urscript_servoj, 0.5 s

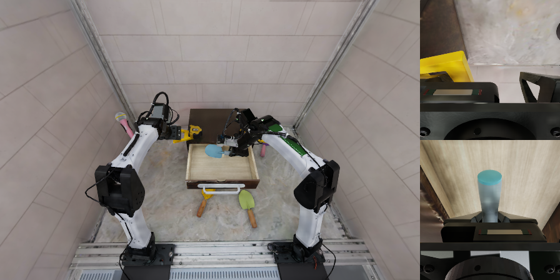R joints 27 115 114 -70 -20 -58, 376 -49 206, 11 44 -89, -99 6 -9, 23. L joints -6 108 101 -49 -3 -6, 490 257 210, 55 -1 -83, 0 100 -1, 85. Camera -51 60 811, 64 -1 -77, -1 -100 0
servoj([0.4669, 2.0147, 1.9843, -1.2265, -0.3529, -1.0172]) # right
rq_move(191) # right
servoj([-0.1036, 1.8928, 1.7671, -0.8584, -0.0572, -0.1084]) # left
rq_move(22) # left

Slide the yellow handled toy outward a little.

servoj([0.4962, 2.0685, 1.8796, -1.1178, -0.3536, -1.0588]) # right
rq_move(255) # right
servoj([-0.1327, 1.7604, 1.8254, -1.0246, -0.0595, -0.1014]) # left
rq_move(19) # left
